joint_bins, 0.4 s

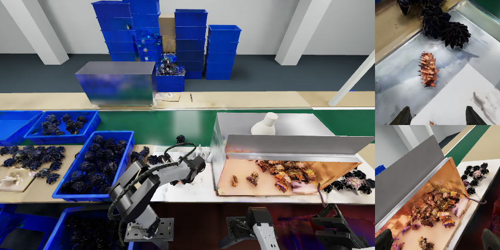R joints -1 8 85 -91 41 36, -55 -340 369, 71 -68 -17, -67 -59 -45, 93. L joints -46 87 46 -50 -43 -92, 240 147 79, 48 49 -73, 71 -70 0, 59. Camera -129 73 805, 71 -2 -71, -2 -100 1

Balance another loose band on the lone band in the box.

128 128 128 128 128 128 255 145 130 128 137 130 137 165
